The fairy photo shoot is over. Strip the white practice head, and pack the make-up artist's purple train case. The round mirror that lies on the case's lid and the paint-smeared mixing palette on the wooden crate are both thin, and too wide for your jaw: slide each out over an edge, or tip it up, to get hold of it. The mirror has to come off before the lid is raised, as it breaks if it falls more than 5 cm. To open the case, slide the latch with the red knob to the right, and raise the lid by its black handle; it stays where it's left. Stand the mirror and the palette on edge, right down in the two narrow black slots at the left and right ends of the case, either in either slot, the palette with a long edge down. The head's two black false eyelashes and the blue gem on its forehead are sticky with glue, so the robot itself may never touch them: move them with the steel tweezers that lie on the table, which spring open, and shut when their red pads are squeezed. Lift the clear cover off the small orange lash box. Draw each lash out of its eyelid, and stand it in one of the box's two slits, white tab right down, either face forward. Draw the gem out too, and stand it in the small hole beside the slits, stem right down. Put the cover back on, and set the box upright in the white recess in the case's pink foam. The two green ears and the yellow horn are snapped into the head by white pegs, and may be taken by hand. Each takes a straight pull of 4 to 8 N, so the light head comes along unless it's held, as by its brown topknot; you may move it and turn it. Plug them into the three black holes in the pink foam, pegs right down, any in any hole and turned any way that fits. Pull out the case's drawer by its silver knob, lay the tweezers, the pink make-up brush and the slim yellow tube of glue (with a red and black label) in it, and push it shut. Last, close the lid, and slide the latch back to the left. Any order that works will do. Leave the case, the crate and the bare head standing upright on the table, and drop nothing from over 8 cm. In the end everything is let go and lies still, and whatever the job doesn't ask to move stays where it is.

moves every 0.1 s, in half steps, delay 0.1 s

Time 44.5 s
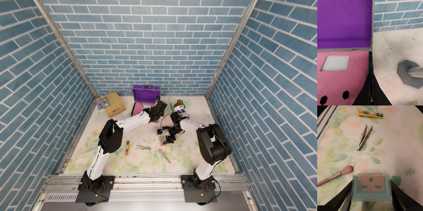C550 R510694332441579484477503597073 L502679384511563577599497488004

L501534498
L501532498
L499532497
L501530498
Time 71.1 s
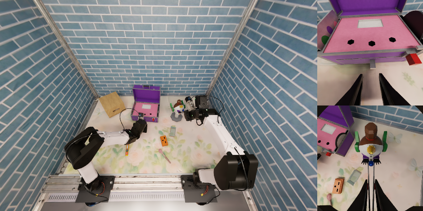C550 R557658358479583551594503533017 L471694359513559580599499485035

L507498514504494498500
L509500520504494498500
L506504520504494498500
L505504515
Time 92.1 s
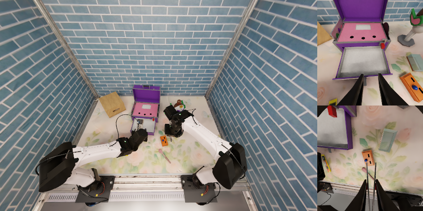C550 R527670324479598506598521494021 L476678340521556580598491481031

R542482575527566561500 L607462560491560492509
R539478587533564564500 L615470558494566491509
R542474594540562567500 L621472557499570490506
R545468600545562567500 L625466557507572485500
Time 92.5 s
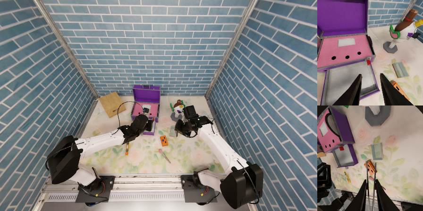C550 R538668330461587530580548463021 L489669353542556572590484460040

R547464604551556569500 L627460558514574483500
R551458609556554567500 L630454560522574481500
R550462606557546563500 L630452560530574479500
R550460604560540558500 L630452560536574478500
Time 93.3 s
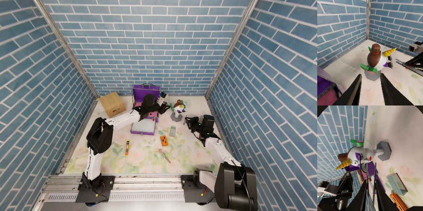C550 R555673352456543579517590461021 L523657379584533543549489413040

R506460539539506513500 L577488517526542489500
R497464527532502509500 L566506505516530494500
R486474515523500505500 L543520492506518499500
R476486508517500504500 L528526487500514500500
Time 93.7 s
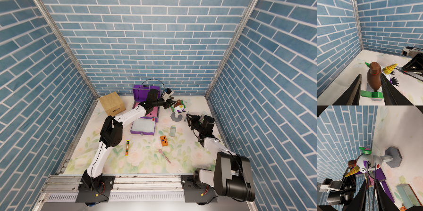C550 R556670358458527586508596473021 L534652387592520532533500406040

R481494504513500501500 L516528486497510501500
R488496504510502499500 L516528486497510501500
R500498504510504499500 L515528488497508501500
R501498506508502498500 L515526488497508501500
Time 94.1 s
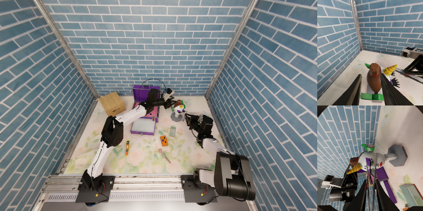C550 R554669358456525586507597475021 L534652386593521531532500405040

R500498504508502498500 L514524490499508502500
R498498503508502498500 L513516492
R498498503507502500500 L509502494
R500496504507500500500 L504490498
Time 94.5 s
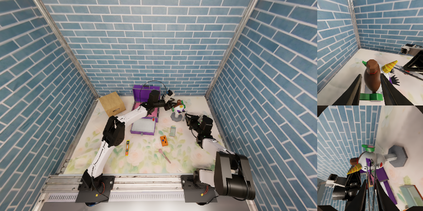C550 R553670358457525587507597476021 L536657385593523528529499404040

R501492506 L500486500
R501492503 L499490502
R502494501 L497494501
L497496501
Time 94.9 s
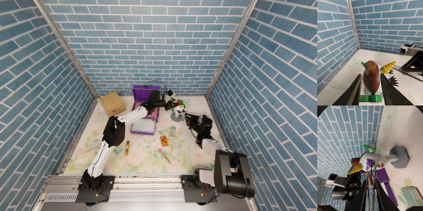C550 R553669359457522588507598479021 L536656385594522527528499404040

L497494501
L497496501
L497496501
L497496501
L497496501
hold
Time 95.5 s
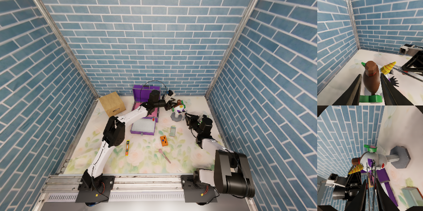C550 R553669359457522588507598479021 L536656385594522527528500404040

hold
L509500504
L520502506
L519502508
L525514509496498502500
L526536507492498505500
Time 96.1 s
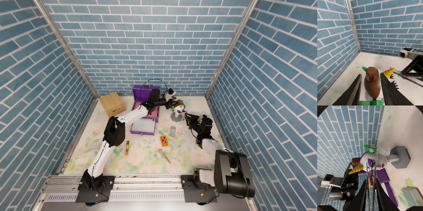C550 R553669359457522588507598479021 L538651385594518528528502404040

L527546510490498505500
L519548508488498507500
L516544508488496507500
L518536509490496505500
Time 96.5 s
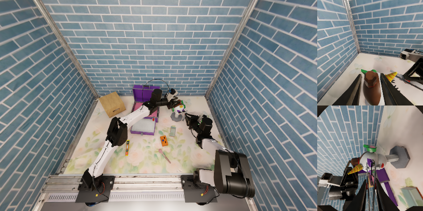C550 R553669359457522588507597479021 L541653386595518527527502404040

L520532510492496505500
L522536510490498505500
L516542505488498507500
L511542505488498507500
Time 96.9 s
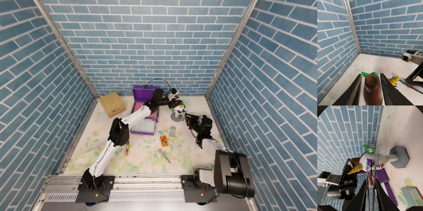C550 R553669359457522588507597479021 L544652387595517528527503404040

L505542503488496507500
L505538503490496505500
L505538503490498505500
L505538503490498505500
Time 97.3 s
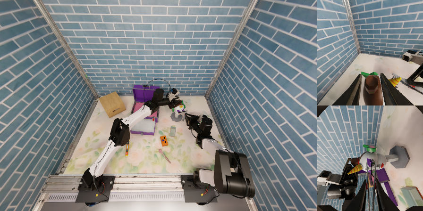C550 R553669359457522588507597479021 L544653387594518528528503404040

L505534503490498505485
L503526502493498503485
L502508501497498501491
hold
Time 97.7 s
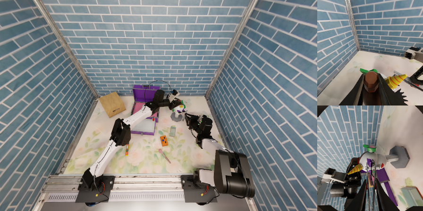C550 R553669359457522588507597479021 L544657387594521528528500404028

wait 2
L501498498500500500493
L501498498500500500493
L501498498500500500493
hold
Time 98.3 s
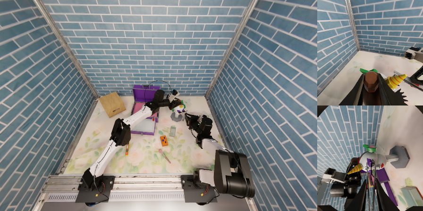C550 R553669359457522588507597479021 L544657387594521528529500404028

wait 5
R491498499
R483498496498498499500
R479498496
R472498496
R472500496
R473502497
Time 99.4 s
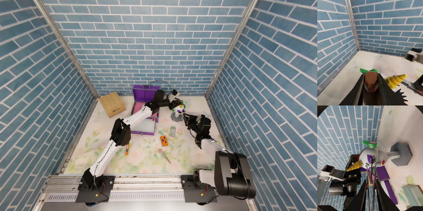C550 R550669358455523586508597479021 L544657387594521528529500404028

R476504496
R479504496
R489504495499506502500
R491504496501506503500
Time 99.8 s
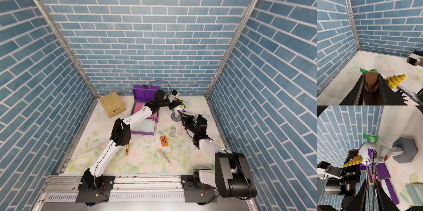C550 R545669358454523586509597479021 L544657387594521528529500404028

R491504496501506503500
R486502496
R484500495
R486500496502506501500
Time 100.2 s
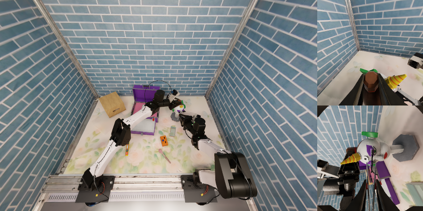C550 R543670358454524586509597478021 L544657387594521528529500404028

R486500496502506501500
R492498497503506502500
R498498499503506502500
R503498499502506504500
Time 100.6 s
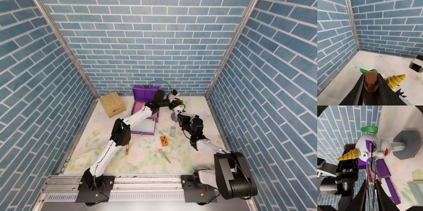C550 R540670357455524586509597478021 L544657387594521528529500404028

hold
hold
hold
hold
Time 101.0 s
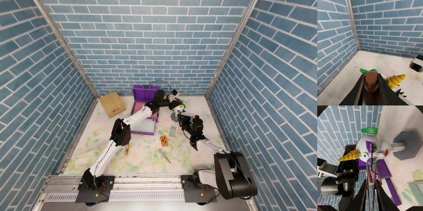C550 R540670358456524586508597478021 L544657387594521528529500404028

hold
hold
hold
hold
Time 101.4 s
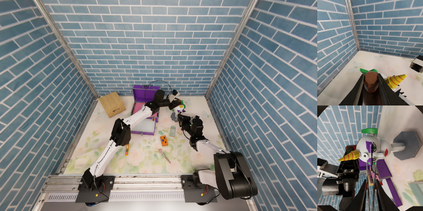C550 R540670358456523587507597478021 L544657387594521528529500404028

hold
hold
R498500499500498500488
R498500499500498500488
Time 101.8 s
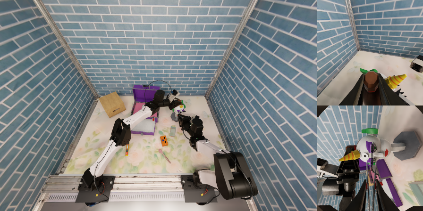C550 R540670358457522587507597478018 L544657387594521528529500404028

R498500499500498500493
hold
hold
hold
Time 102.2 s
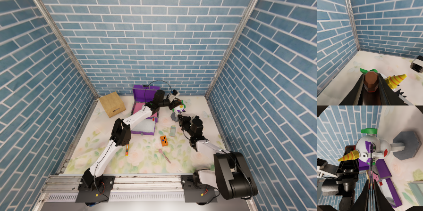C550 R540670357457523587507597478011 L544657387594521528529500404028

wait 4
R504494493
R507492485
R506490483
R506490480
R506492483
R508496481
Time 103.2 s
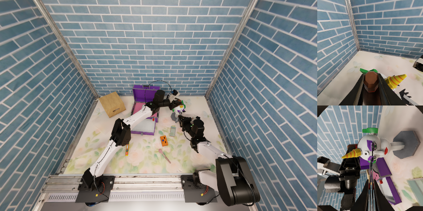C550 R541668355456521587507598479011 L545657387594521528529500404028

R510508480
R508518484492500497500
R505522489491500496500
R503524492491500496500
